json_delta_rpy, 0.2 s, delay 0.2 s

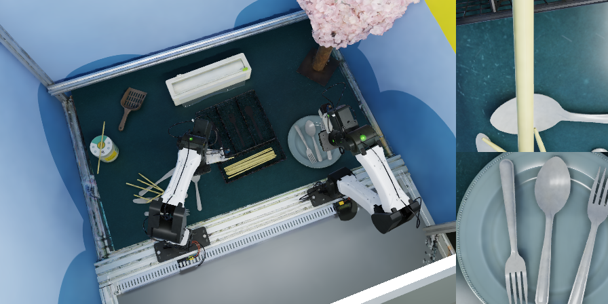R 164 -293 189, 39 0 -92, 0 -100 0, 22. L 231 150 120, 1 -2 -100, -100 9 -1, 4. Camera -124 168 1364, 28 -10 -95, -33 -94 0

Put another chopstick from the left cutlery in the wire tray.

{"right": {"grip": 0.25}, "left": {"position": {"x": -4.0, "y": -53.2, "z": -1.4}, "rotation": {"roll": 0.3, "pitch": 0.2, "yaw": 0.8}, "grip": 0.00}}
